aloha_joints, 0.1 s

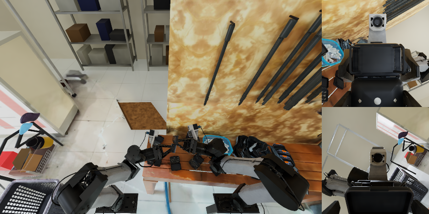R joints 37 85 24 71 -42 69, 228 -2 246, 20 97 14, 48 3 -87, 87. L joints -36 78 16 70 40 -68, 205 25 230, 22 -97 11, -48 -1 88, 61. Camera -79 67 854, 67 1 -74, 0 -100 -2
[-0.634, 1.357, 0.277, 1.230, 0.706, -1.180, 0.65, 0.638, 1.477, 0.421, 1.240, -0.727, 1.196, 0.92]

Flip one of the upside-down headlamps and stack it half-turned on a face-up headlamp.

[-0.634, 1.357, 0.277, 1.230, 0.706, -1.180, 0.53, 0.641, 1.477, 0.420, 1.230, -0.719, 1.189, 0.92]
